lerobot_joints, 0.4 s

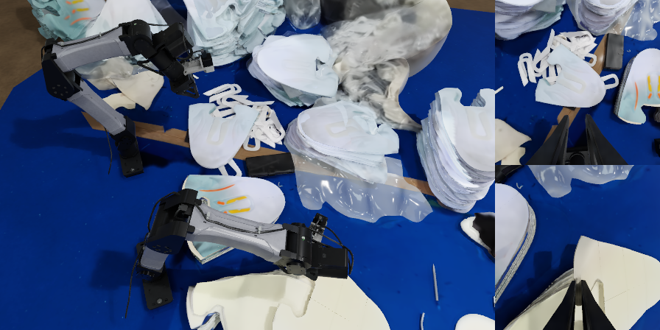R joints -29 111 94 -61 -22 -66, 395 -372 134, 35 25 -90, 63 -78 3, 9. L joints -7 68 77 -70 0 -1, 271 202 255, 47 -5 -88, -10 -100 0, 25. Camera 152 -579 960, 21 53 -82, 94 -35 1
{"right_j1.pos": -28.7, "right_j2.pos": 110.8, "right_j3.pos": 94.2, "right_j4.pos": -61.3, "right_j5.pos": -22.0, "right_j6.pos": -66.3, "right_grip.pos": 10, "left_j1.pos": -6.9, "left_j2.pos": 68.1, "left_j3.pos": 76.7, "left_j4.pos": -69.8, "left_j5.pos": 0.3, "left_j6.pos": -1.2, "left_grip.pos": 28}

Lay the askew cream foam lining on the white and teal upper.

{"right_j1.pos": -29.8, "right_j2.pos": 112.2, "right_j3.pos": 98.2, "right_j4.pos": -69.6, "right_j5.pos": -23.3, "right_j6.pos": -67.8, "right_grip.pos": 0, "left_j1.pos": -6.9, "left_j2.pos": 68.1, "left_j3.pos": 76.7, "left_j4.pos": -69.8, "left_j5.pos": 0.3, "left_j6.pos": -1.2, "left_grip.pos": 29}
